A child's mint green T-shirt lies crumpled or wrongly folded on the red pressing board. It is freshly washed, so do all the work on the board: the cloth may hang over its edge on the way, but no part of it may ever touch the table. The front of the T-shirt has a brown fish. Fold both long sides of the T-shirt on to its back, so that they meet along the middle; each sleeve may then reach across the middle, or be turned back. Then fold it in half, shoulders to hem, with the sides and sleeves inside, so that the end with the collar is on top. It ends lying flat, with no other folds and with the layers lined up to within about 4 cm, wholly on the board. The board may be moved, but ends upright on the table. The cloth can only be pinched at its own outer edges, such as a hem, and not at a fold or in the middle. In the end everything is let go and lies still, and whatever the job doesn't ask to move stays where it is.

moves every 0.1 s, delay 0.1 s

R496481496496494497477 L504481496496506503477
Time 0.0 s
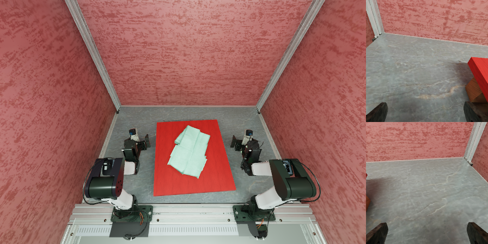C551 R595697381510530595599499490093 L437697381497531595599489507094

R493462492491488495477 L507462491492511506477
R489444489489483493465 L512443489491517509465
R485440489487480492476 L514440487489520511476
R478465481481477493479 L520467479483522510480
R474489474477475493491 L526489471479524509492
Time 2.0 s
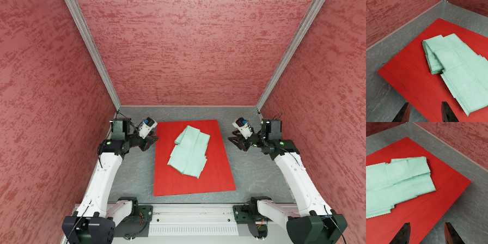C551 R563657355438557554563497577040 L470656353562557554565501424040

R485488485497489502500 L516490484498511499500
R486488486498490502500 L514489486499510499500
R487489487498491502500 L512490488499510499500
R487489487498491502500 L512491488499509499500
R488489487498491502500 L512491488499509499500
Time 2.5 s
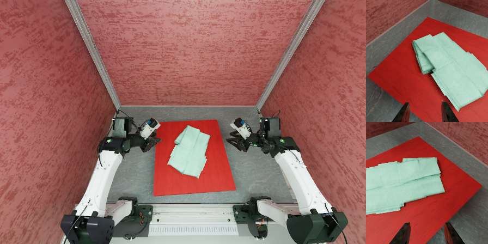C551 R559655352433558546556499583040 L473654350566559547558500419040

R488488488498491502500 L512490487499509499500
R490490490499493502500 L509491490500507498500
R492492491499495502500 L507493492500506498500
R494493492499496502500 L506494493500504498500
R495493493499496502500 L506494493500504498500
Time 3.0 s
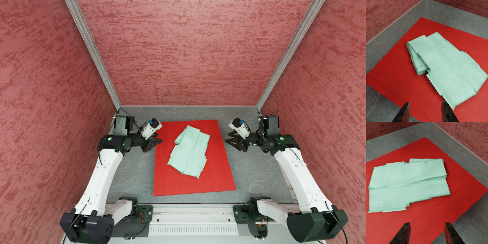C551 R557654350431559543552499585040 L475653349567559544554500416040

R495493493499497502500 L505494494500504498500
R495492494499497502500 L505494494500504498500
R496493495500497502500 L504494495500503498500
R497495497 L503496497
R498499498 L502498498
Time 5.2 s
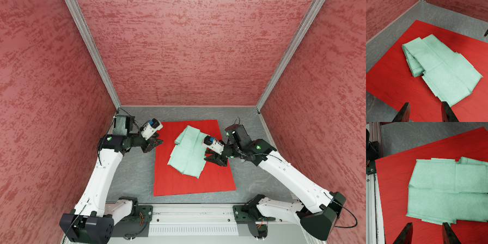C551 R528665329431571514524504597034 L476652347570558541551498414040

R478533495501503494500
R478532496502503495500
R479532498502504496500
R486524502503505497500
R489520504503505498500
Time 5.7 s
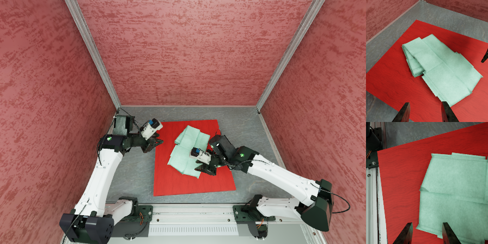C551 R518676322435575510519504598034 L476652347570558541551498414040

R490518505503505498500
R490519503502504498500
R492519502502504497500
R495517503502505498500
R497514504502505498500
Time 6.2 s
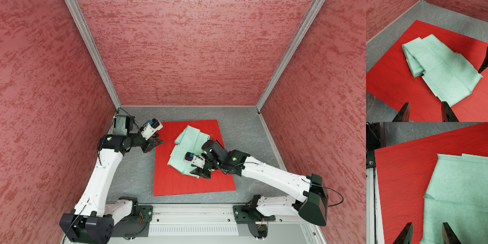C551 R513680321436576510518502598034 L476652347570558541551498414040

R497514504502505498500
R497515504501504498500
R497516503501504498500
R499515504501504498500
R501512504501504498500
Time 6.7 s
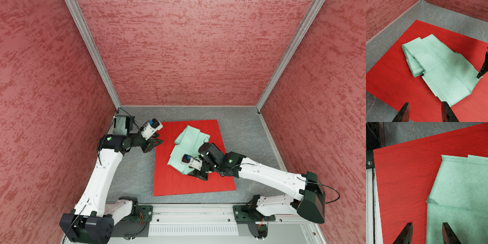C551 R511683320436576510518502598034 L476652347570558541551498414040

R502510505502504498500
R503509505502504498500
R503509505501504498500
R504509506501504498500
R504509506501504498500
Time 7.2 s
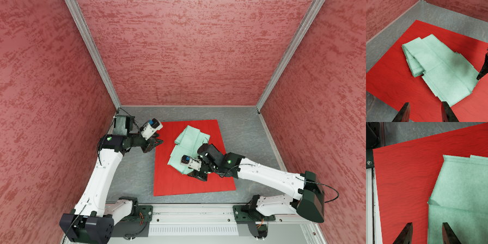C551 R511683320437577511518501598034 L476652347570558541551498414040

R504508505501504499500
R502505504501503499500
R501501503
R500498502
hold
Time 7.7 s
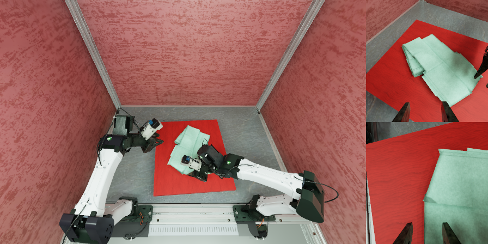C551 R512686321438578514522500598034 L476652347570558541552499414040

hold
hold
R500506500
R499511500
R500516499
R500513499
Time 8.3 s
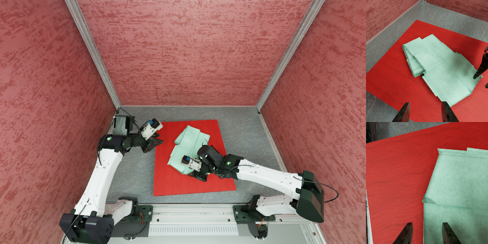C551 R512688321438577514522499598034 L476652347570558541552499414040

R499510500
R498508500
R499510500
R500512500
R500512500
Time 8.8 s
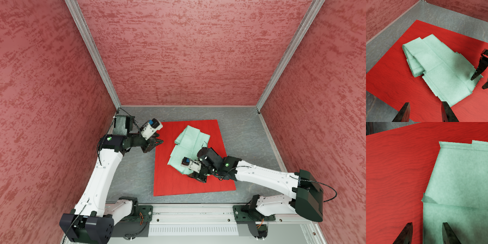C551 R512692321438577514522499598034 L476652347570558541552499414040

R499510500
R499507499
R499504499
R500503499
R500503499
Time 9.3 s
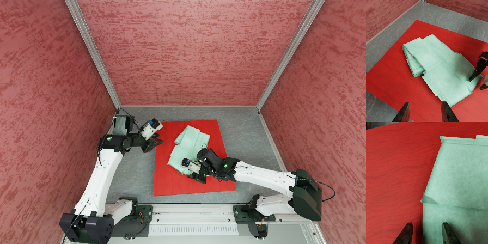C551 R511693321438577515522499598034 L476652347570558541552499414040

R501503499
R501503499
R501502499
R501502499
R501502499
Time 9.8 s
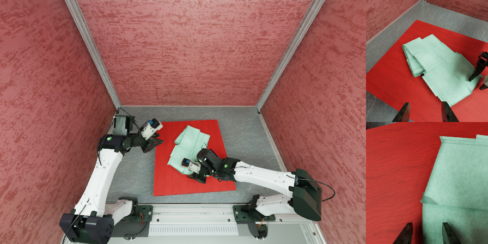C551 R511694321438577515522499598034 L476652347570558541552499414040

R501502499
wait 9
R501503498
R501505498
R501504498
R502504497
R502504497
R503504497
R503504497
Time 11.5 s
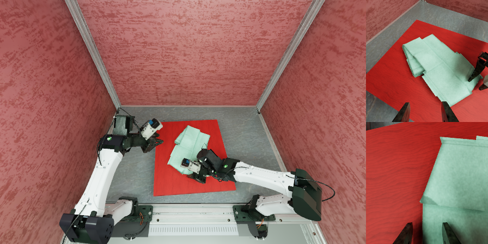C551 R511694321437576515522499598034 L476652347570558541552499414040

R503504497
R503504497
R503504497
R503504498
R503504498
R503504498
R503504498
R503503499
R502502499
R502502499499500499465
R502502499499500499465
R503504499499501498486
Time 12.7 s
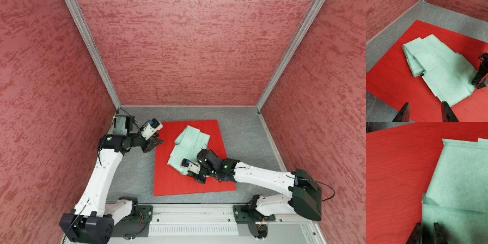C551 R511694321437576514521499598012 L476652347570558541552499414040

R502502501499501499489
R502502501499501499489
R502502501499501499489
R502502501
R502502501
R501501500
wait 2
R501501501
R502501501
R502501501
R501501500
hold
R504483508505500498490
R506464516509500497490
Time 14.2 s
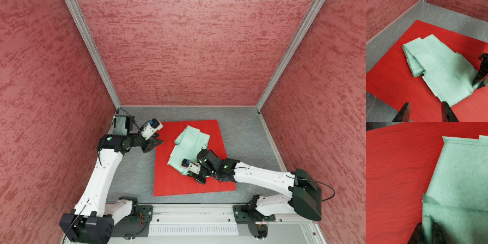C551 R511694320437576514521500598012 L476652347570558541552499414040

R508447523513500496490
R506432530518500499490
R502420537521499504490
R497433530518499507490
R499434532518499507490
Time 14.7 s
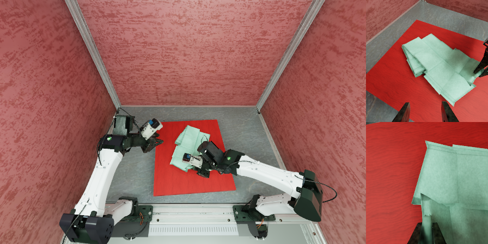C551 R516681328447582522522489597012 L476652347570558541552499414040

R501434536517498507490
R502425546518499509490
R497436539516499510490
R497443537514498509490
R499446539512497508490
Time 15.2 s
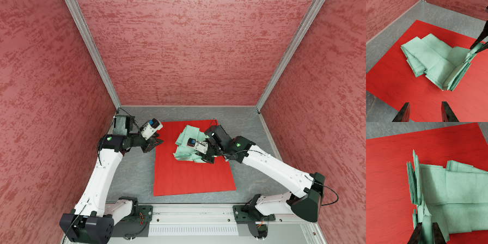C551 R521668338448580530525480595012 L476652347570558541552499414040

R500444547512497510490
R501444551513498511490
R499452541512496511490
R498456541511496511490
R499458543511496511490
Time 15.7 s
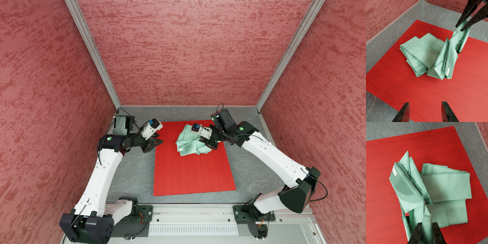C551 R526660354448579533529480594012 L476652347570558541552499414040

R499458544511496512490
R500461545511497512490
R500465546511497512490
R499467544511497512490
R499472545511497512490
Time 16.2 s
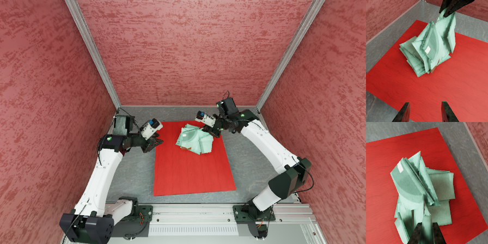C551 R531659369446577533533484593012 L476652347570558541552499414040

R499475547511497513490
R498474545511497513490
R498477548512498513490
R497479550513498513490
R497479547514498512490
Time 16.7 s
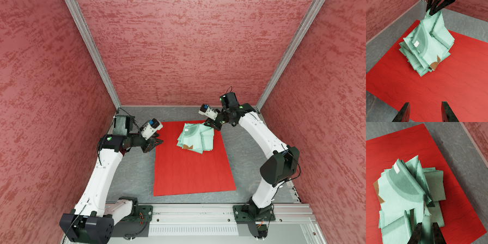C551 R535665382442576529537493593012 L476652347570558541552499414040

R497483549514498512490
R498486549514498511490
R497484547514497511490
R496489544514497509490
R495490539514497508490
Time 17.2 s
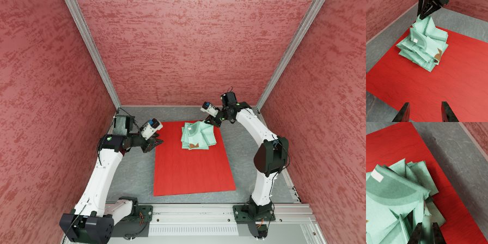C551 R537674393439574527540500592012 L476652347570558541552499414040

R494491535515497507490
R494484532516497506490
R494485526515497504490
R495489520513498502490
R495493518512498501490
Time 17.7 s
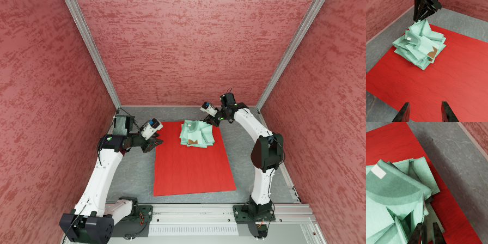C551 R536678397436572527539501592012 L476652347570558541552499414040

R496496516512498501490
R497498514511499500490
R498500513510499499490
R500502511508500497490
R501503509507501496490
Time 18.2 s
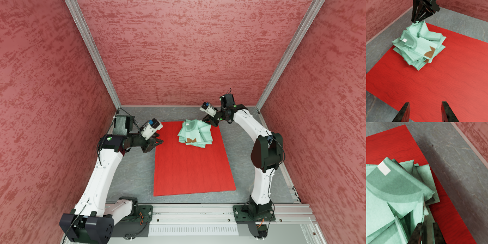C551 R534679398433569527537500593012 L476652347570558541552499414040

R502504508507501495490
R505502509507502495490
R506502510506502495490
R506502510506502495490
R506502510506502495490
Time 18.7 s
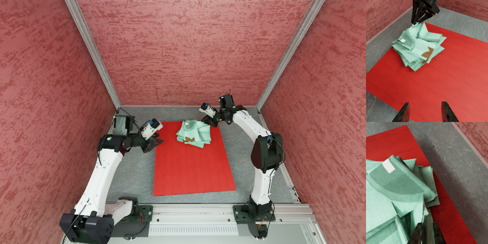C551 R533679398432568528537499593012 L476652347570558541552499414040

R506502510506502495490
R506502510506502495490
R506502510506502495490
R506501510506502495490
R506502510506502495490
R504485502508503495490
R502469494511503494490
R501454487513504494490
R499440484516504496490
R498429486517504498490
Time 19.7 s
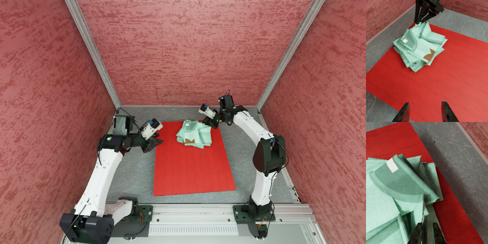C551 R534676391439573530539495592012 L476652347570558541552499414040

R498419490520504500490
R500413495521506502490
R499425503520505503490
R501421505520506504490
R502417505520507504490
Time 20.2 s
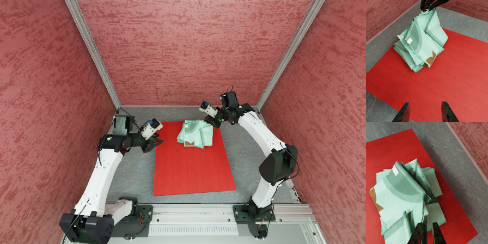C551 R535661385444574538543487589012 L476652347570558541552499414040

R501426506519506505490
R502418503521507505490
R506417501519510506490
R504424503518508507490
R507420503518510509490
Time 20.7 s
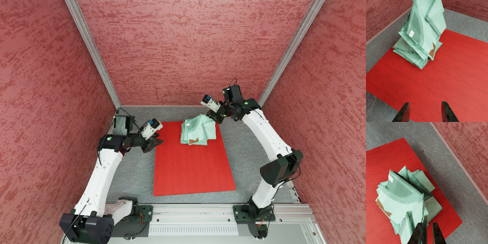C551 R536646385449572547551481584012 L476652347570558541552499414040

R512423502515513511490
R515419501514517514490
R518420501513520516490
R520424500511522517490
R521428498510523519490
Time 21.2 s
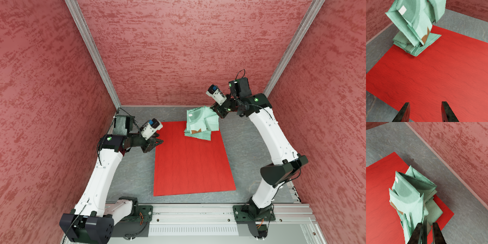C551 R540634384454568556567486573012 L476652347570558541552499414040

R520431497509523520490
R518439495508523520490
R516441493508523520490
R515442492508523521490
R514441491509522521490
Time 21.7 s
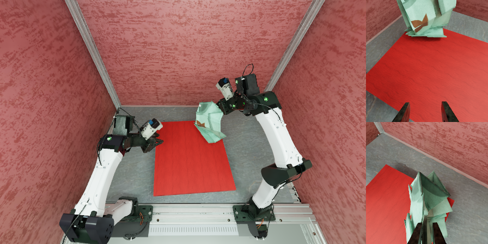C551 R547628382462568562586502550012 L476652347570558541552499414040

R514440491510522521490
R512440490510522522490
R509442489510522522490
R506444488510521523490
R504446487510521523490
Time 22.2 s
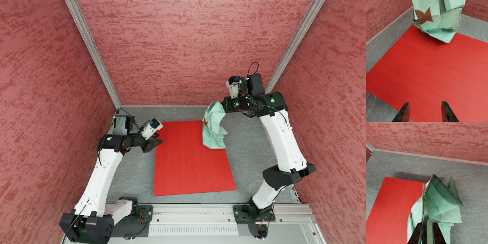C551 R550624378468569565595521524012 L476652347570558541552499414040

R502448488511521524490
R500449489512520524490
R500451490512518522490
R501453494513516520490
R500456497513515519490
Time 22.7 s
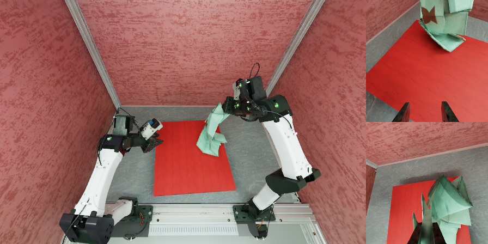C551 R549621372472568568593538501012 L476652347570558541552499414040

R501458497512515519490
R500456496513515520490
R501455499514511517490
R501455501516508513490
R502455503517505510490
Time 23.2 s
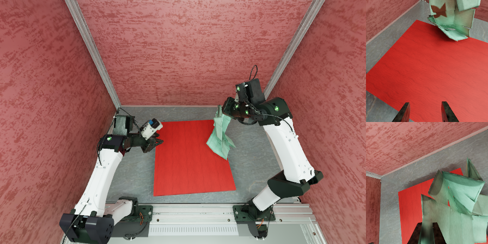C551 R549622370475568569587547486012 L476652347570558541552499414040

R501455503517503509490
R501456503517502508490
R501455503517501508490
R500457504517500508490
R498463505515500507490
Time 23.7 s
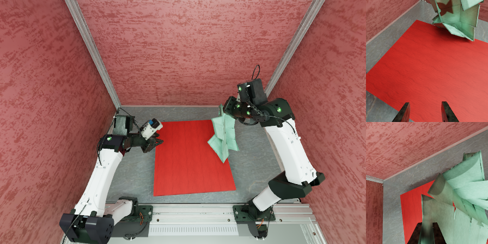C551 R550618369475564573585550486012 L476652347570558541552499414040

R496472507511500505490
R496484509507500503490
R495494508504499502490
R495504508
R496508506
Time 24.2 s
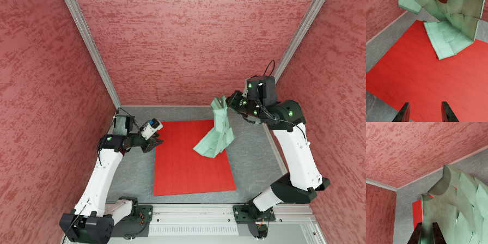C551 R550609370472553580582556492012 L476652347570558541552499414040

R498508503
R498507502
R498507502497499498490
R498505500
R500503499
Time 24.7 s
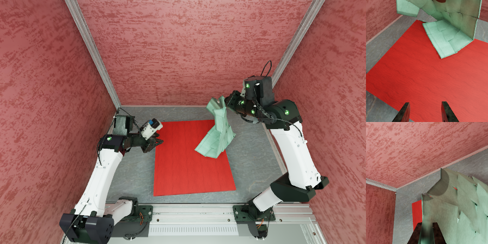C551 R549611372472555579583555491012 L476652347570558541552499414040

R502499496
R502496495
R501496496
R501496497
R501498498
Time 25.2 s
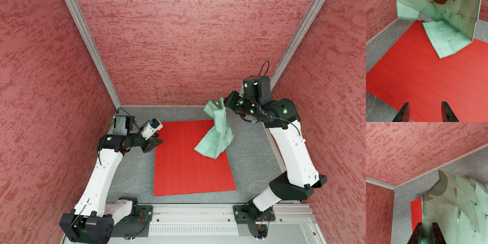C551 R549611371472556578583555491012 L476652347570558541552499414040

R501498499
hold
hold
hold
hold
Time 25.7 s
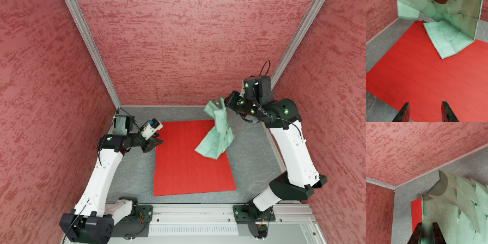C551 R549611371472556578583555491012 L476652347570558541552499414040

hold
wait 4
L514505503495499503500
L527511506491498506500
L529512509489496507500
L527514514489492508493
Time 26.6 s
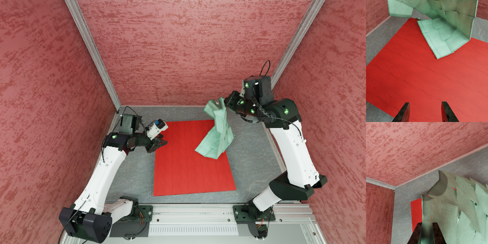C551 R549611371472556578583555491012 L485654346569564533547495412040

L527515516489489509493
L525513516491489509500
L526516516492488509500
L525519517493486509500
L527520516494486509500
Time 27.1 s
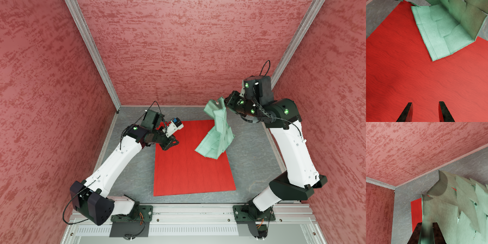C551 R549611371472556578583555491012 L498661350559576528554489417033

L528522517495484509500
L527523519497483509500
L527523519498483508500
L527525519500482508500
L526526519501482507500
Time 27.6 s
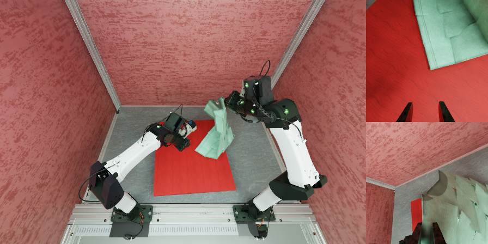C551 R549611371472556578583555491012 L511672353545584528565490425033

L525524519502483506500
L516516518503485504500
L513512517504486503500
L511509515504488503500
L513510514504490502500
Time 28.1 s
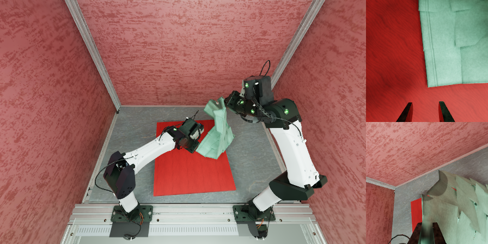C551 R549611371472556578583555491012 L520681356536587534575495434033

L511511512503491503500
L508510510502492503500
L506507510503492502500
L506505509503493502500
L505506508502494502500
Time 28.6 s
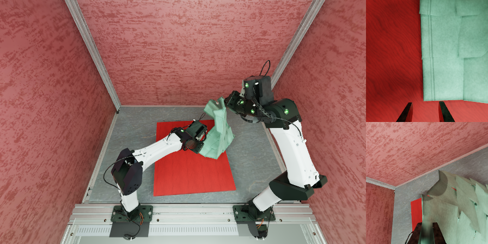C551 R549611371472556578583555491012 L524684357532588537579497439033

L506507509502494502500
L505508508502494502500
L503506507502495502500
L501503506502496501500
L500501507502497501500
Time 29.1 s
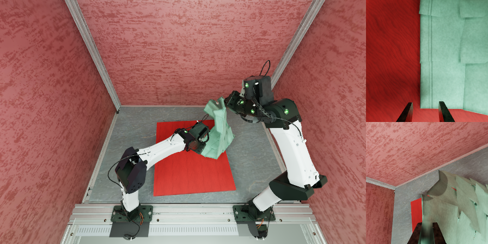C551 R549611371472556578583555491012 L526687358529588537581498441033

L499500507502497501500
L499500506502497501500
L499501506502497501500
L499502505502498501500
L499502504
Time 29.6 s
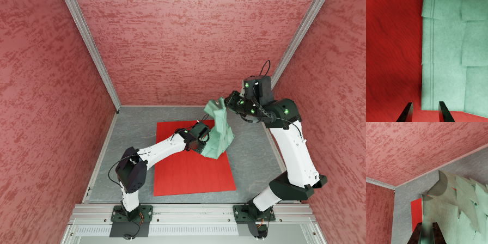C551 R549611371472556578583555491012 L526687359528588539582499442033

L500501502
hold
hold
hold
hold
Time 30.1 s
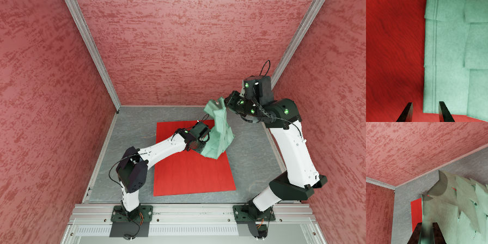C551 R549611371472556578583555491012 L526687360528587540582500443033

L500507499
L500513499
L499518499
L498518497
L497517497
L498515498
